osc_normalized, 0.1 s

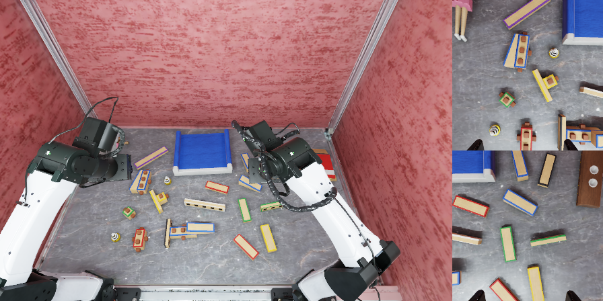R 283 -177 297, 50 -3 -87, 3 -100 5, 58. L 280 243 309, 51 5 -86, 10 -99 0, 58. Camera -126 -62 893, 64 0 -77, 0 -100 0

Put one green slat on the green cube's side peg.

[0.009, 0.019, -0.084, -0.009, 0.054, 0.018, -0.20, 0.007, 0.018, -0.059, -0.019, 0.041, 0.055, -0.19]
